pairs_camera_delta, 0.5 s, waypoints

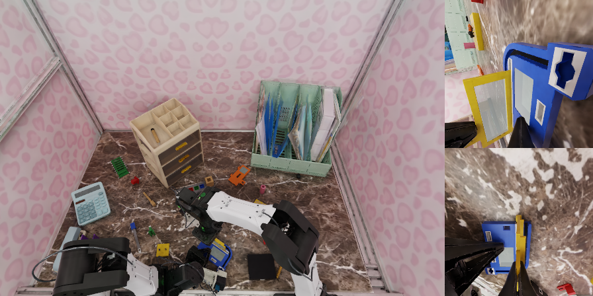R -40 299 843, 1 64 77, 57 -63 52, 4. L -52 360 857, 49 -20 85, -29 88 37, 0. Camera 912, -1 -63 -77

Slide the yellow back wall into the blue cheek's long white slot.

R: position x=+24 y=+13 z=-17 rotation rx=-2.1 ry=+1.0 rz=-2.7 grip=-4 | L: position x=-18 y=+20 z=+13 rotation rx=-2.3 ry=-4.5 rz=+4.9
